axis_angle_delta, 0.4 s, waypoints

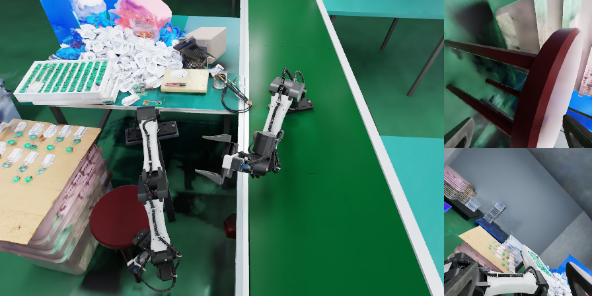R -354 169 231, 25 92 29, 62 -38 68, 94. L -326 435 -294, 55 55 -63, 47 42 77, 94. Camera -878 268 867, 63 -19 -75, -27 -96 2

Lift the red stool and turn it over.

right position: 0.0 0.0 0.0
left position: 0.3 0.2 1.4; rotation: 0.58 -0.73 0.36 3.1; gripper: 9.4
